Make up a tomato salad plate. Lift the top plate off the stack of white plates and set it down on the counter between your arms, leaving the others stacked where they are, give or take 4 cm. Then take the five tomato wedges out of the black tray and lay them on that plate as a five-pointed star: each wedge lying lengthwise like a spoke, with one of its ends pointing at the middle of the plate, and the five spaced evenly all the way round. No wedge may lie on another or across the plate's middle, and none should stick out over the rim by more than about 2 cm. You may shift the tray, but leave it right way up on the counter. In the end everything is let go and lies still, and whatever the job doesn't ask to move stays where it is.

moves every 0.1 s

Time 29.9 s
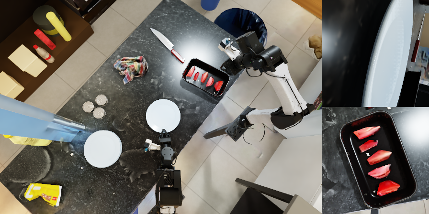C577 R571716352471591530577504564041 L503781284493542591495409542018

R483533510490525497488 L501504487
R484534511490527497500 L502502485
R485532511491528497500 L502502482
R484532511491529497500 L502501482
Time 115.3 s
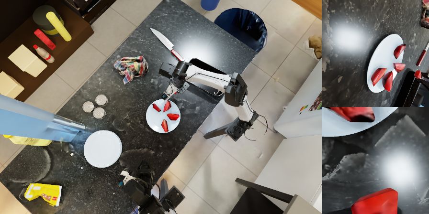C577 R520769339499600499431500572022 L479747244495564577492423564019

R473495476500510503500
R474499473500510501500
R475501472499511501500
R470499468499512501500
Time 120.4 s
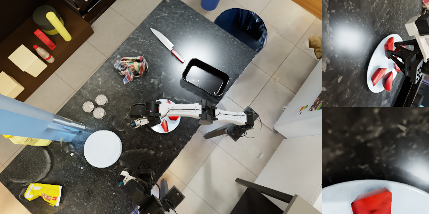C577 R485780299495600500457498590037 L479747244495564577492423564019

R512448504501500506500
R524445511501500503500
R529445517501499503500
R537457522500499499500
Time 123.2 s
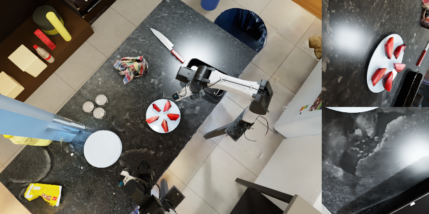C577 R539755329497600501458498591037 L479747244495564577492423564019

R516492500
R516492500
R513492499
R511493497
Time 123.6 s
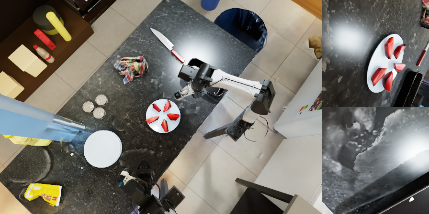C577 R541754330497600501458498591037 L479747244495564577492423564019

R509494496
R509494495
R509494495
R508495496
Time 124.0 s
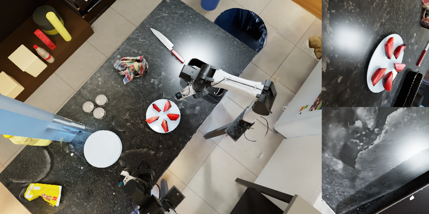C577 R542753330496600501457497590037 L479747244495564577492423564019

R505497497
R503500498
R501502499
hold
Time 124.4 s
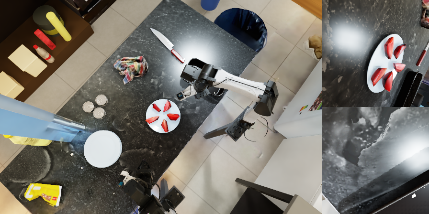C577 R543753329496600500457498590037 L479747244495564577492423564019

hold
hold
hold
hold
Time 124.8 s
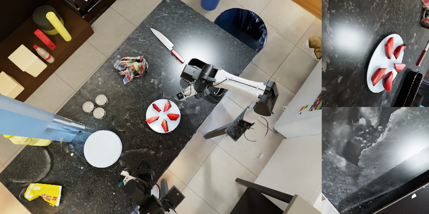C577 R543753329496600500457498590037 L479747244495564577492423564019

hold
hold
hold
hold
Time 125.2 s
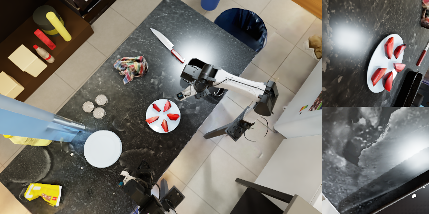C577 R543753329496600500457498590037 L479747244495564577492423564019

hold
hold
hold
hold
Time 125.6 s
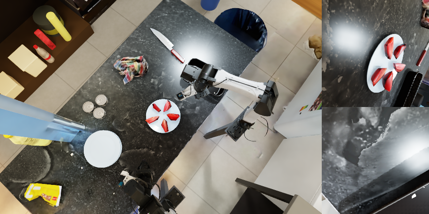C577 R543753329496600500457498590037 L479747244495564577492423564019

done
